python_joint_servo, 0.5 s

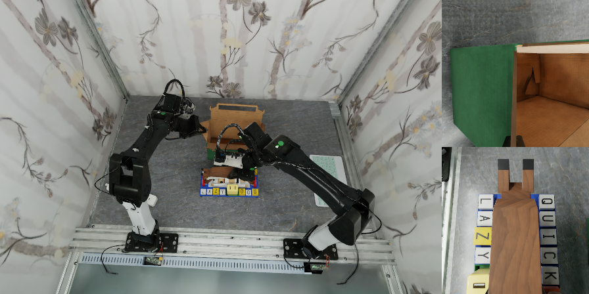R joints 45 91 89 -61 -25 -39, 211 11 221, -3 57 -82, 100 1 -3, 28. L joints -10 105 88 -40 39 -27, 422 128 166, 28 -68 -68, -3 -72 70, 3. Camera -122 33 974, 50 2 -86, 4 -100 0
right.servo_j([0.792, 1.587, 1.545, -1.067, -0.430, -0.675])
right.gripper.move(0.028)
left.servo_j([-0.180, 1.840, 1.528, -0.694, 0.681, -0.465])
left.gripper.move(0.003)

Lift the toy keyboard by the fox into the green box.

right.servo_j([0.811, 1.683, 2.051, -1.389, -0.430, -0.592])
right.gripper.move(0.000)
left.gripper.move(0.000)
